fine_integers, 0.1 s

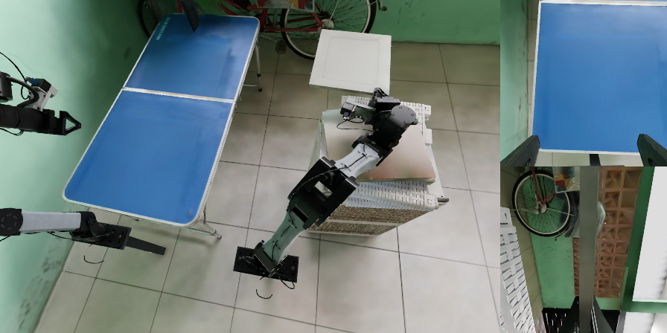R 533 -588 260, 100 8 -3, 3 0 100, 10. L 274 348 306, 48 -2 -88, 0 -100 2, 92. Camera -53 -341 864, 42 15 -90, 17 -98 -9
53326,-58815,26008,11979,12872,12545,982,27393,34807,30622,30211,39,7755,9220

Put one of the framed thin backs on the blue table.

58445,-53265,26080,11945,12849,12732,0,27409,34805,30637,30204,41,7770,9220
